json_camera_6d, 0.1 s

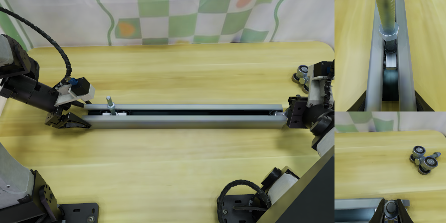R 320 -26 585, 2 -41 91, 100 2 -1, 18. L -209 11 619, 70 39 61, 1 84 -55, 55. Camera 554, 2 -55 -84
{"right": {"position": [0.320, -0.026, 0.585], "rotation": [0.016, -0.913, -0.407, 1.000, 0.024, -0.014], "gripper": 0.018}, "left": {"position": [-0.209, 0.011, 0.619], "rotation": [0.719, -0.388, -0.577, 0.013, 0.837, -0.547], "gripper": 0.055}}

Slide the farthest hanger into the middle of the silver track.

{"right": {"position": [0.304, -0.028, 0.585], "rotation": [0.008, -0.917, -0.399, 0.999, -0.006, 0.035], "gripper": 0.015}, "left": {"position": [-0.209, 0.011, 0.619], "rotation": [0.719, -0.389, -0.576, 0.014, 0.837, -0.547], "gripper": 0.013}}
